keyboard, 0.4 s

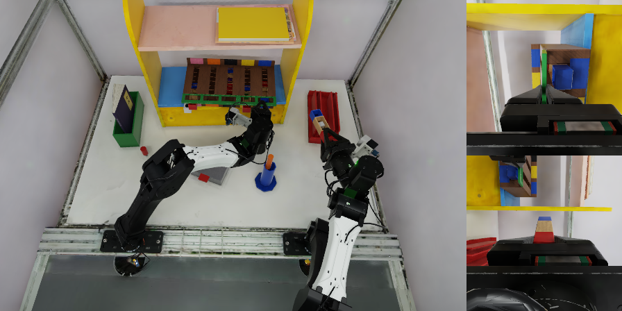R 282 675 452, -24 5 97, -1 -100 5, 24. L 110 749 626, 14 6 99, 0 100 -6, 5. Camera 969, 1 87 49, 100 -1 0

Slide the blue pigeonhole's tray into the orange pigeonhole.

R> x5 L> d3 r1 s1 x5
